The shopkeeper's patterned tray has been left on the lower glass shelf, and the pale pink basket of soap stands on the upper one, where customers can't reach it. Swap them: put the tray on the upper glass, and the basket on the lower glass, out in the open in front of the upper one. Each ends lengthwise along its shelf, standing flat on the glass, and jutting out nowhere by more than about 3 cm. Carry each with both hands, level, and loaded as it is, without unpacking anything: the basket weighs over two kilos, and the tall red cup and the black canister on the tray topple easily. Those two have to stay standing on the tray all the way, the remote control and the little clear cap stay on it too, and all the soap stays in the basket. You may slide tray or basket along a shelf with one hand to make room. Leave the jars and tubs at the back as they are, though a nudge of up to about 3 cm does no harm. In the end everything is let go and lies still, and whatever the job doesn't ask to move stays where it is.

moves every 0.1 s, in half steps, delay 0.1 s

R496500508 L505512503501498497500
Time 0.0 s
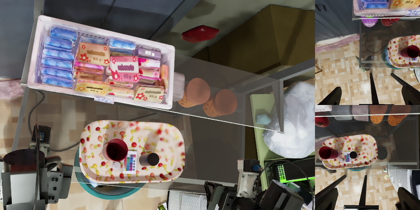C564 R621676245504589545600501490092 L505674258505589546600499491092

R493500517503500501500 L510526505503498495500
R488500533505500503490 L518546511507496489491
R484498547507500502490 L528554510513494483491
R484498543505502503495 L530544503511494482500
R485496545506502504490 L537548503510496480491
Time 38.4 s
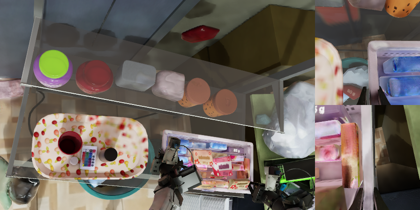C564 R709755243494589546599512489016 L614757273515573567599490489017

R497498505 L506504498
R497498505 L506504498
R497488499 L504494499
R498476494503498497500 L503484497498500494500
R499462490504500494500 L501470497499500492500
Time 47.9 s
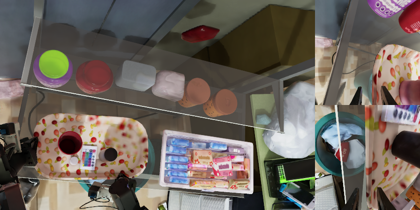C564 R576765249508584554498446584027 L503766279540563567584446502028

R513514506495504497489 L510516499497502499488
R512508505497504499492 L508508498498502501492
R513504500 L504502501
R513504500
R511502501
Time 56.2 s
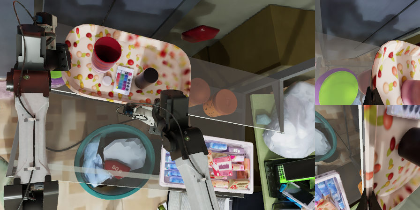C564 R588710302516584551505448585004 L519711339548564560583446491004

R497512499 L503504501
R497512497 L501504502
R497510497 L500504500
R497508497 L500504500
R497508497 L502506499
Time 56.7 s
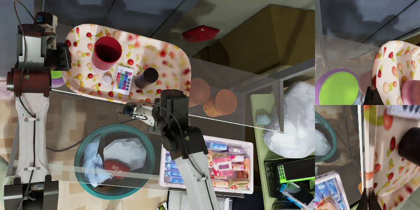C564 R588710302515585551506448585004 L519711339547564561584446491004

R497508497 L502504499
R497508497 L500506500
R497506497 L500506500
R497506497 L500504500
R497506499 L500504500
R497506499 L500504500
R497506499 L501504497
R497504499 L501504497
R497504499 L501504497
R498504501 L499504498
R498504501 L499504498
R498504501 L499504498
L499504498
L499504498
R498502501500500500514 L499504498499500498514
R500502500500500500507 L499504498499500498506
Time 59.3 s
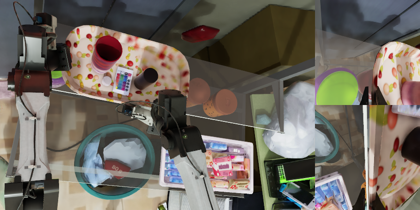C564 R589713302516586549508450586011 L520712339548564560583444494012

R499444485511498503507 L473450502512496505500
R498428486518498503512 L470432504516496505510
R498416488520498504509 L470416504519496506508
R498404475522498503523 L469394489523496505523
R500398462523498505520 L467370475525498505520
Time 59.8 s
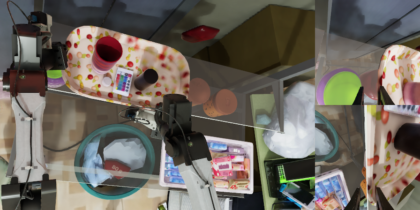C564 R589706298515584552508447584030 L516711339546563562583445494030

R504400440518498503535 L462360447523498505535
R504404423513498502526 L465368425518500505526
R502422434511498503522 L477398430513502502521
R499438452511498503511 L488422445511506501511
R498460475509498501505 L499448465508506499505
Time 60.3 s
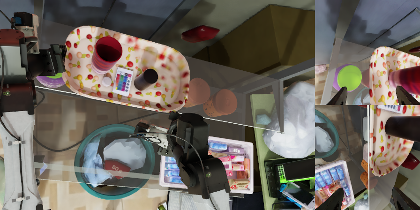C564 R591692286514582556508442581077 L508694330542560568585447494078

R496476489507498502500 L505460477508506499500
R494480496507498502500 L508462485508506499500
R492478496507498502500 L508454487511506501500
R493476498507500502500 L506452487511506501500
R493474498509500501500 L506452487511506501500
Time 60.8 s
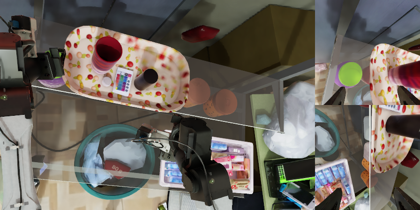C564 R591691284514582556508443582080 L508694328543560567585447494080

R495476497507500502500 L505456490508504499500
R497478499507500502500 L504470492506504500500
R501486502 L502484499
R499494503 L499492503
R499496504 L499494503
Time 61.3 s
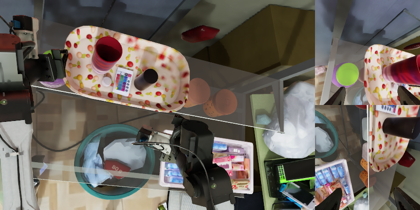C564 R591689283513580558507441580080 L509689327545558568584447490080

R499496504 L499494503
R499496504 L499496503
R499496503 L499496503
R499496503
hold
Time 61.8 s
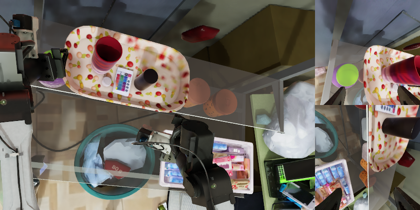C564 R591689283513580558508441580080 L509688327545557569584447489080

L500504500
L500506500
L500504500
L500504500
L500504500
L500504500
L500504500
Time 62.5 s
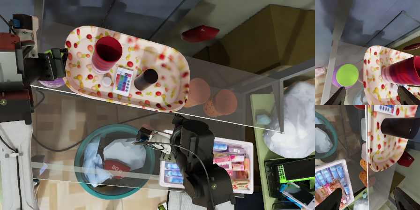C564 R591688284513580559508440580080 L509688327545557569584447489080

L500504500
L500504500
L500504500
L500504500
L500504500
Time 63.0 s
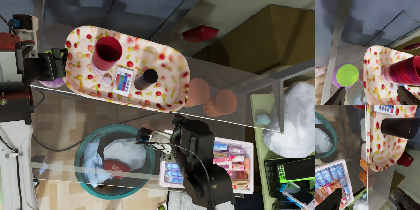C564 R591688284513580559508440580080 L509688327545557569584447489080

L500504500
hold
L500504500
L500504500
L500504500
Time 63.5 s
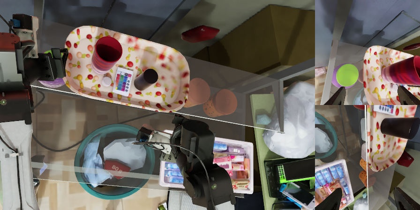C564 R591688284513580559508440580080 L509688327545557569584447489080

L500504500
hold
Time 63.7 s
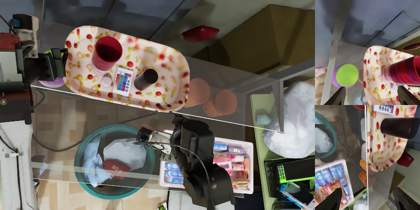C564 R591688284513580559508440580080 L509688327545557569584447489080

done
